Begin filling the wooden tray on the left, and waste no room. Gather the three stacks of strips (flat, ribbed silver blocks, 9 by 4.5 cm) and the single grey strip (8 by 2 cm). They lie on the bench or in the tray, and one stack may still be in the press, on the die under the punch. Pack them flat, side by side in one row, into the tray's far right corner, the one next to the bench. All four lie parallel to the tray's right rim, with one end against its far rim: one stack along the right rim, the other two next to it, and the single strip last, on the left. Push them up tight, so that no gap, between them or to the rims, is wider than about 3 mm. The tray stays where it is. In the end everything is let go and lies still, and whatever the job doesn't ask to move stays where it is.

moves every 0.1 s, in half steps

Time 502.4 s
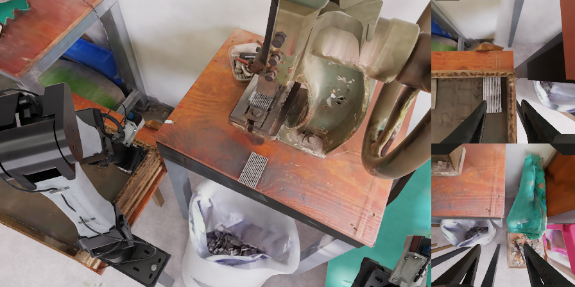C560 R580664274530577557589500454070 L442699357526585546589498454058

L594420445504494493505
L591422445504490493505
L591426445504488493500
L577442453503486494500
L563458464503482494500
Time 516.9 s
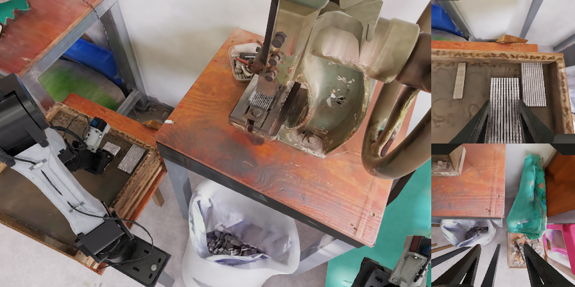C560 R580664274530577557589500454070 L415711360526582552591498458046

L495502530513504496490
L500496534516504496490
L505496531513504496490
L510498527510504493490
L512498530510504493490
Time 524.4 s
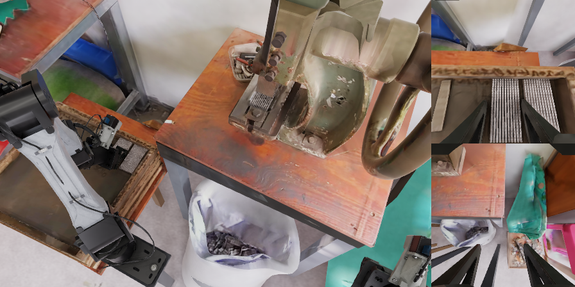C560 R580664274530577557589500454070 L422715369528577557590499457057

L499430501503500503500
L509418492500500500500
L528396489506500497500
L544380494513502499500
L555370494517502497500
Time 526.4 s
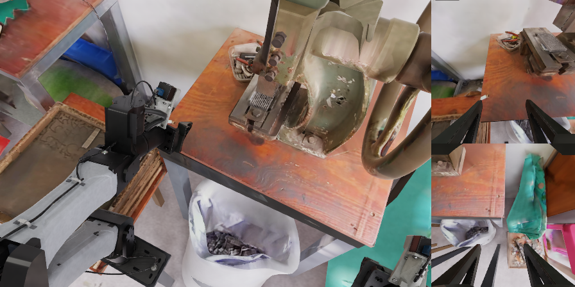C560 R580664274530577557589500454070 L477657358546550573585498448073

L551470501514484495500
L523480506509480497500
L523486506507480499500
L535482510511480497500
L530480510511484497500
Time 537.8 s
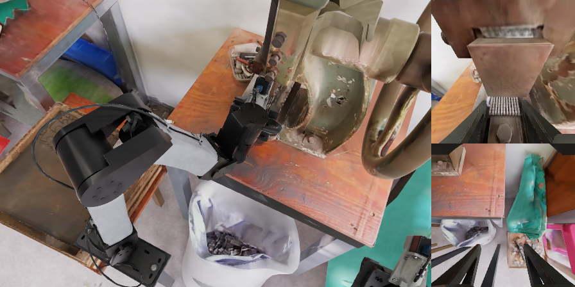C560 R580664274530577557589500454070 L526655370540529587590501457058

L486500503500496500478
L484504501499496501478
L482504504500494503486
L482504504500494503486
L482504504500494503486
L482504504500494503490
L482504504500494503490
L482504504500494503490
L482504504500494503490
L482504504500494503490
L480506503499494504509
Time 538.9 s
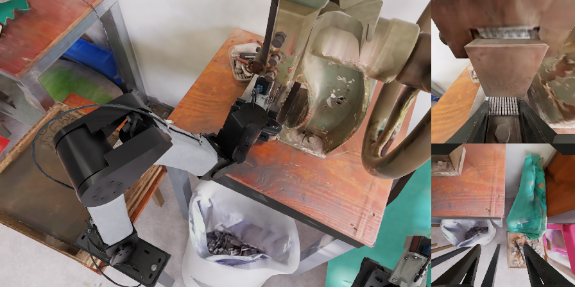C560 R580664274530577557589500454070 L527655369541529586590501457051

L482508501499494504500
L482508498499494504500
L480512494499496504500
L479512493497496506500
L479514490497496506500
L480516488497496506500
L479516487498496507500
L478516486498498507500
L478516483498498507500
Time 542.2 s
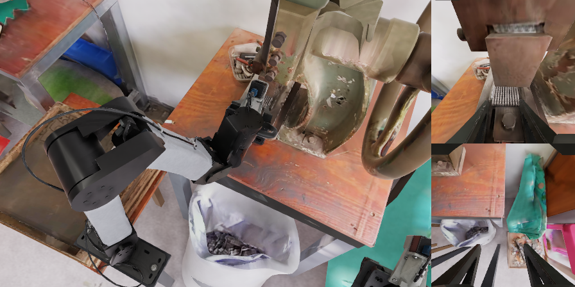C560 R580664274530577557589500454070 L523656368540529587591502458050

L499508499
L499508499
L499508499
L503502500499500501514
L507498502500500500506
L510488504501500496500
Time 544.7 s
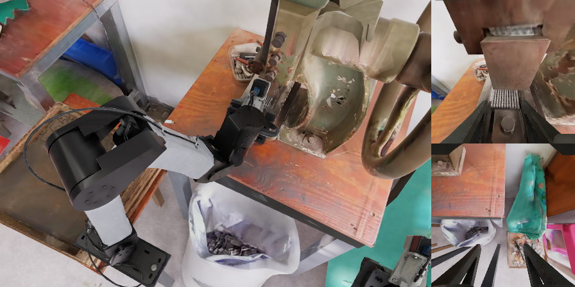C560 R580664274530577557589500454070 L524655369539529587591503458056

L518490507
L513496504
L510500502
L507498502
L507498502
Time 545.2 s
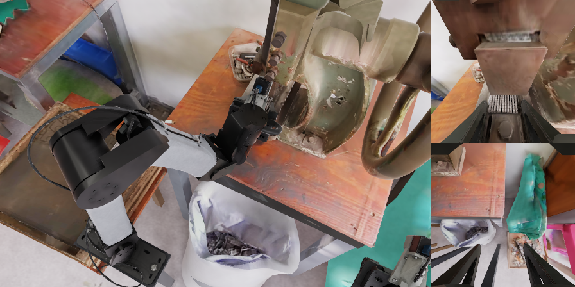C560 R580664274530577557589500454070 L525654369539528587591502458056

L507496502
L507496502
L508496500
L508496500
L507496502
L507498502
L504502499
L501508496499502499500
L499512496497502500500
L496518493497502503500
L494522491
L492524491496502504500
L492524491
L493522490
L493522490
L492522491
L492522491
L493522490
L493522490
L492522491
L492522491
L493522490
L493522490
L492522491
L492522491
L493522490
L493522490
L493522490
L492522491
L493522490
L496516493
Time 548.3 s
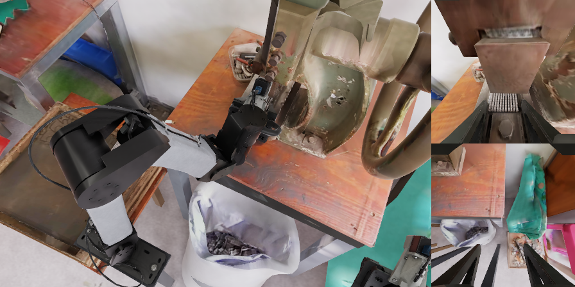C560 R580664274530577557589500454070 L525655369539529587591502458056

L496516493
L496516493
L496516493
L496516493
L496516493
L496516493
L496514496
L496514496
L496512496
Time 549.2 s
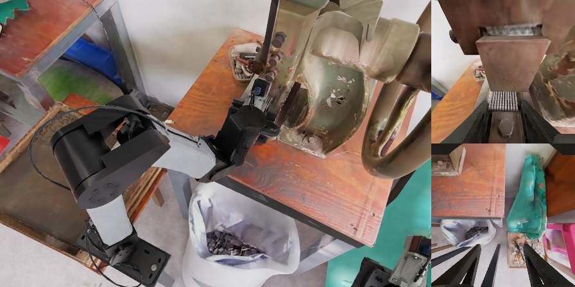C560 R580664274530577557589500454070 L525655369539529587591502458056

L496512496497500503479
L496512496497500503479
L496508499499500504489
L499508499499500504490
L497508500499500504490
L497508500
L497508500
L499508499
L499508499
L499508499
L497508500
L497508500
L499506499
L499506499
L499506499
L499506499
L499506499
L499506499
L499506499
L499506499
L499506499
L499506499
L499506499
L499506499
L497506500
L499506499
L499506499
L499506499
L499506499
L497506500
L499506499
L496498499500500500490
L494488500
L490482498500500497490
L487474498
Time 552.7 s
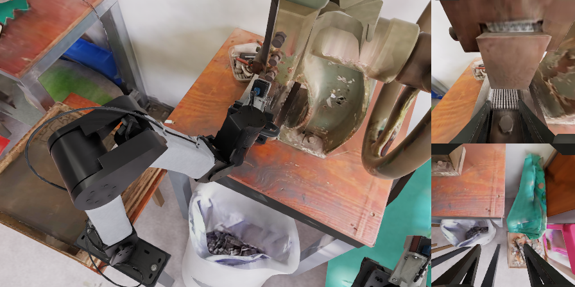C560 R580664274530577557589500454070 L524656368540530587591502458045

L479474495
L473472495
L472470494503500494490
L469470491503498494490
L463468488504496496490
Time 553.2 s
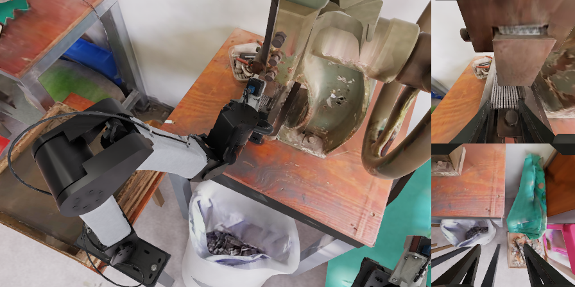C560 R580664274530577557589500454070 L522655367542532585590501455045

L500500500500500500490
L500500500
L506500503
L506502503
L508492503503500497490
L510482504504500493490
L510476504506500492490
L511470506507500490490
L511470506507500490490
L510470504507500490490
L511472506507500490490
L510472504507500490490
L510472504507500490490
L510470504507500490490
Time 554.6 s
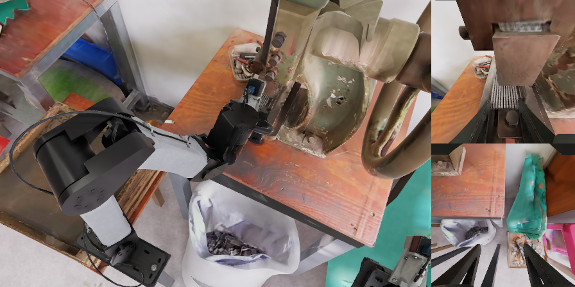C560 R580664274530577557589500454070 L522656368542532585590501455045

L510470504506500492490
L510470504506500492490
L510470504507500490490
L510470504507500490490
L510470504507500490490
L510470504507500490490
L510472504506500492490
L510470504506500492490
L510470504507500490490
L510470504507500490490
L510470504507500490490
L510470504507500490490
L510470504506500492490
L510470504507500490490
L510470504507500490490
L510470504507500490490
L510470504506500492490
L510470504506500492490
L510470504507500490490
L511460506509500489490
L511452506510500485490
L511446506512500483490
L511442506513500482490
L511444506512500483490
L511448506510500485490
L510450504510500485490
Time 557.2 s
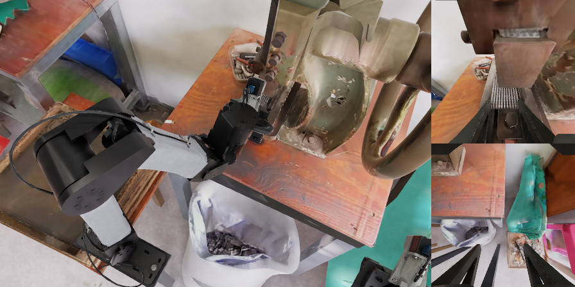C560 R580664274530577557589500454070 L522655368542531585590500455045

L510448504510500485490
L510450504510500485490
L510448504510500485490
L510448504510500485490
L510448504510500485490
L510448504510500485490
L510450504510500485490
L508454506510500487490
L507464504507500490490
L506470503504498493490
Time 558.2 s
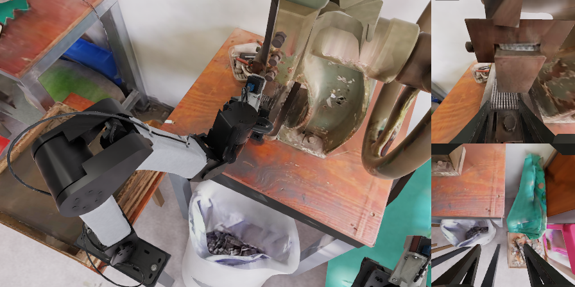C560 R580664274530577557589500454070 L523652368544528586589498455045

L506472503504498493490
L504470504504498493490
L503470506504498493490
L503470506504498493490
L504472507504498493490
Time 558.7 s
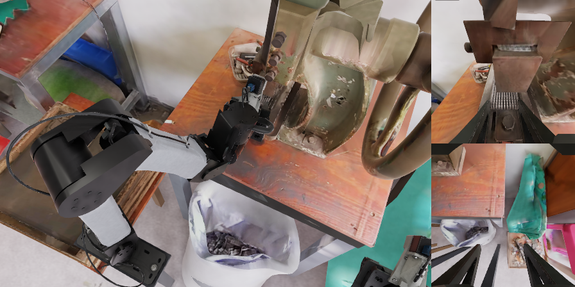C560 R580664274530577557589500454070 L523652368544527586589498455045

L504472507504498493490
L503472506504498493490
L504472507504498493490
L504472507504498493490
L504474507504498493490
L504472507504498493490
L503474506504498493490
L484474504504498496490
L466476500501498499490
L451480498501500501490
L443484499500500503490
L431492500499500504490
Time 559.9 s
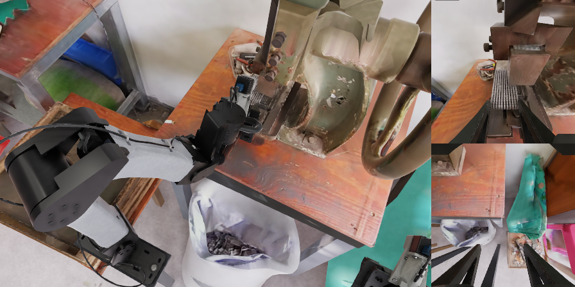C560 R580664274530577557589500454070 L516651366543529585589499455045

L424496496499502504490
L418496499497502503490
L419498497497502503490
L425498498496504501490
L426500499
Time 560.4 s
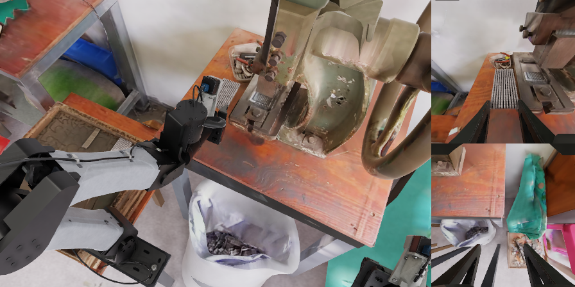C560 R580664274530577557589500454070 L497652365540534585590500457045

L426504502497506500490
L428508500496506501490
L429512502496506504490
L432512505497506503490
L431514506497508503490
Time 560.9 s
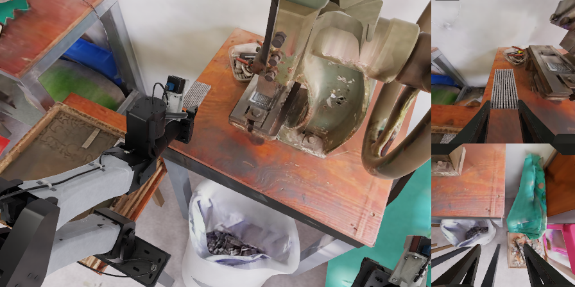C560 R580664274530577557589500454070 L479655367537539584592499460045

L458510502499510501490
L458510502499510501490
L449512505499510501490
L431518509497506503490
L458514502499508501490
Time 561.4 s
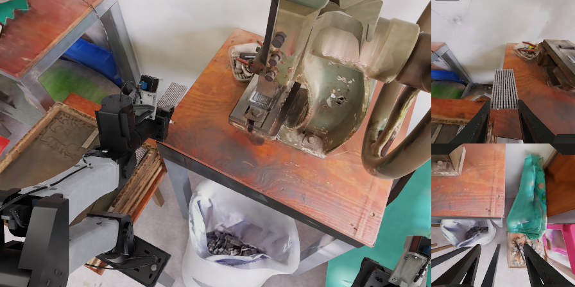C560 R580664274530577557589500454070 L465659369535541584592499461045

L460520502496510501490
L449524502496510501490
L431528509496506501490
L457514505499510501490
L460508508503512500490
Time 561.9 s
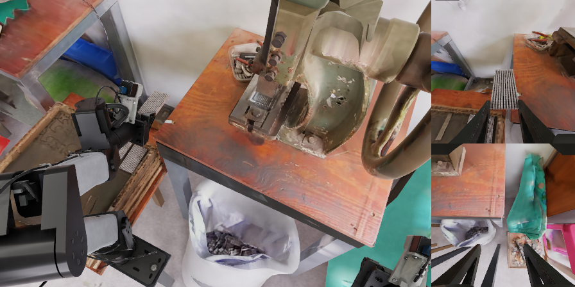C560 R580664274530577557589500454070 L453666368535547581592497462045

L449506511506510500490
L430514515506508503490
L453496518508510503490
L454492519513512504490
L445498518514512503490
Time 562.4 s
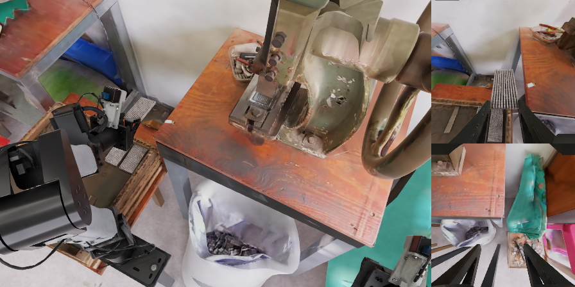C560 R580664274530577557589500454070 L441672368535549580592496462045

L428514515511508503490
L450504515513510502490
L453504512514512503490
L445510509516512502490
L429522507516510502490
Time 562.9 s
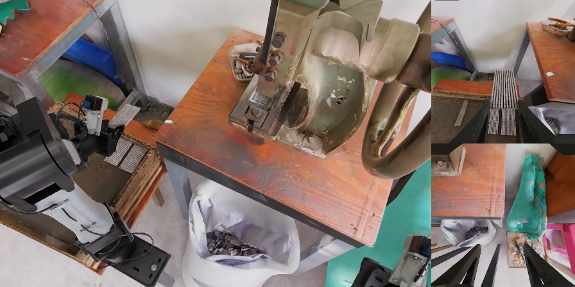C560 R580664274530577557589500454070 L429680367536549580592494462045

L452508508516510502490
L453510506517512503490
L446516502520512503490
L431532498518510502490
L453518498516510502490
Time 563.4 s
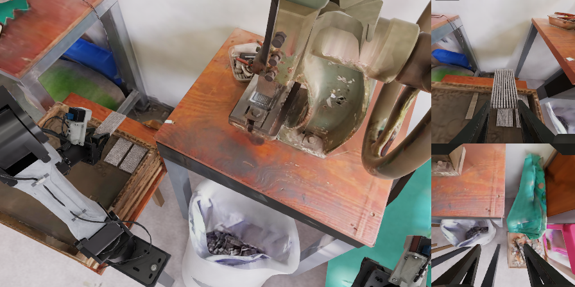C560 R580664274530577557589500454070 L417688366537546581592495461045

L455516499517512503490
L448522498518512502490
L432536493517510500490
L452522496518510502490
L456524498521510505490
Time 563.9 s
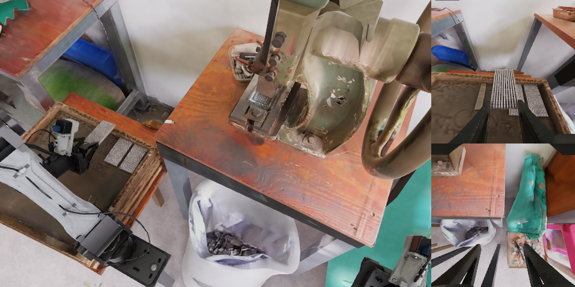C560 R580664274530577557589500454070 L408696364540543581591494458045

L456530495523510503490
L462528495520506500490
L470524498518506502490
L477522500520506500490
L482516501516504499490
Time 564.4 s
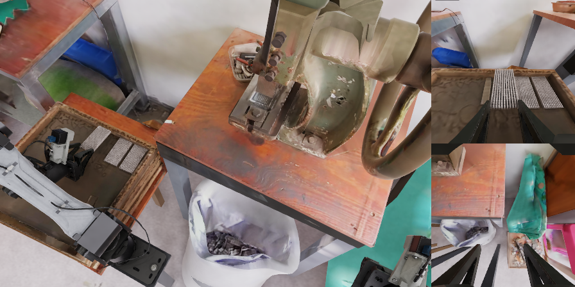C560 R580664274530577557589500454070 L402704363542540581589497455045

L489518497514502497490
L492516500516502496490
L492520500514500495490
L492512500513500496490
L491506503513500496490
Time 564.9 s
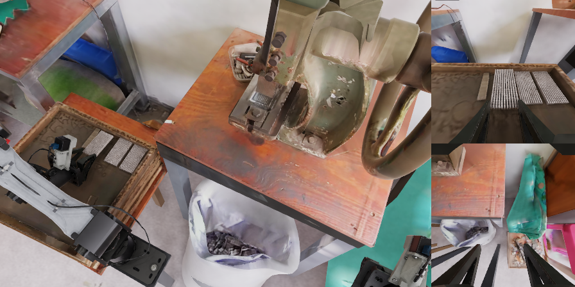C560 R580664274530577557589500454070 L403709362544538582589497454045

L490504504513500496490
L493508501513500496490
L494510500513498496490
L493510501513498496490
L496508499510498493490
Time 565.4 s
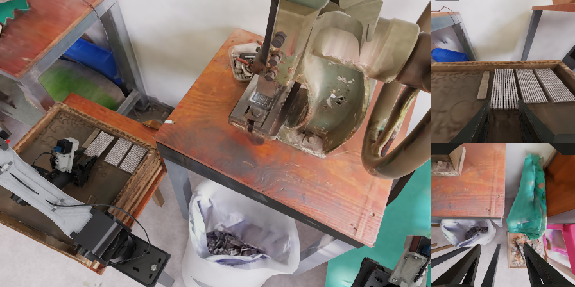C560 R580664274530577557589500454070 L403712362543536583589500454045

L496502499509498492490
L493496501510498493490
L491494503510498493490
L493494501509498492490
L494496500507498493490
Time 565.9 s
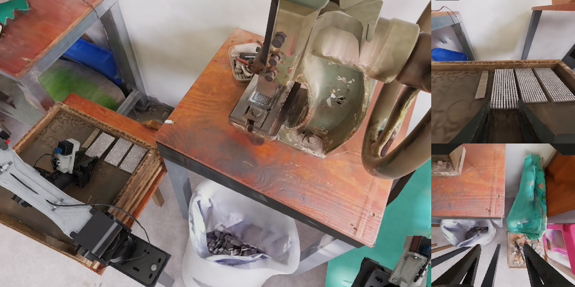C560 R580664274530577557589500454070 L403713362543535583589500454045

L492496500507498493490
L492496500507498493490
L492496500507498493490
L493496501507498493490
L494496500507500493490
L494496500507500493490
L493496501507498493490
L494496500509498494490
L496496499507498493490
L496496499507498493490
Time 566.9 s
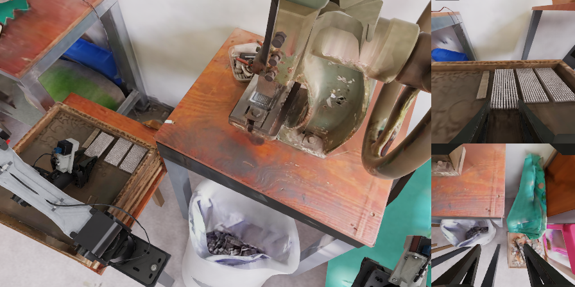C560 R580664274530577557589500454070 L402713362543535583589500454045

L497496497506498492490
L497496497506498492490
L497496497506498492490
L497496497506498492490
L497496497506498492490
L497496500507500493490
L499496501504500496490
L497496503
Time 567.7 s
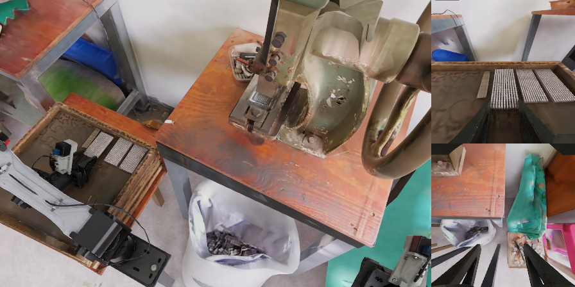C560 R580664274530577557589500454070 L402712362544532584589499454045

hold
hold
L500502506501502499490
L504506510501504499490
L504506510
L507508510501506499490
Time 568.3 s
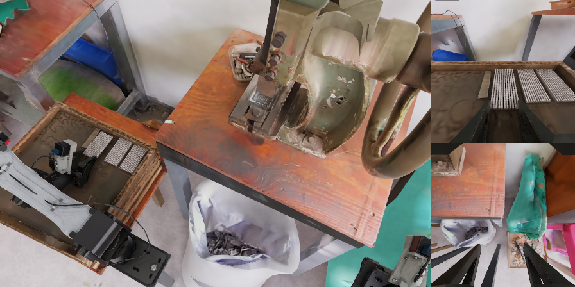C560 R580664274530577557589500454070 L401713362544532584589499454045

L507508513
L508508517501506501490
L513508516501508501490
L507508516501506501490
L505508514503506503490
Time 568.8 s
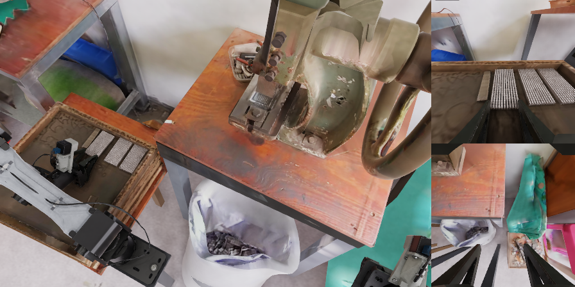C560 R580664274530577557589500454070 L402715364546531583588498452045

L507506510
L508504509
L507502507
L507500507
L506500506
L506500506
L507500507
L507500507
L508500506
L508500506
L508500506
L508500506
L508500506
L508500506
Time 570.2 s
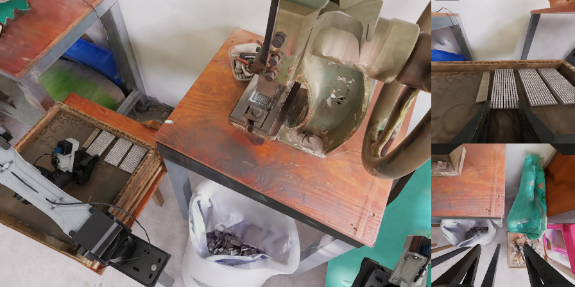C560 R580664274530577557589500454070 L402715365547531583587498451045

L504500504
L501500501
L499502501
hold
hold
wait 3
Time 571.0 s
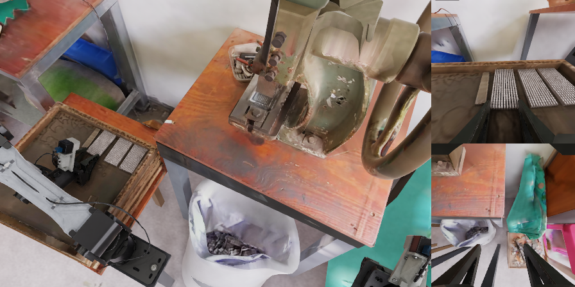C560 R580664274530577557589500454070 L402715365547531583587499451045

hold
hold
L504502501
L506502503
L506504503
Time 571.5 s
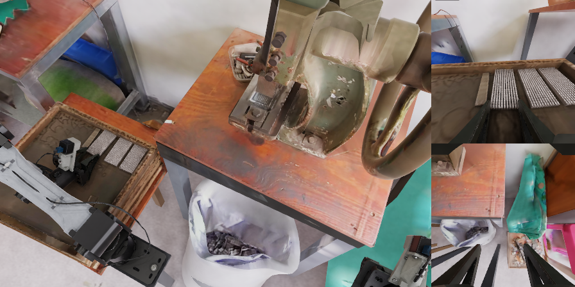C560 R580664274530577557589500454070 L402715366547531583587501450045

L504506501497500497490
L506506500
L504504501
L504504501
L504504501
L504504501
L504504501
L504504501
L503504500
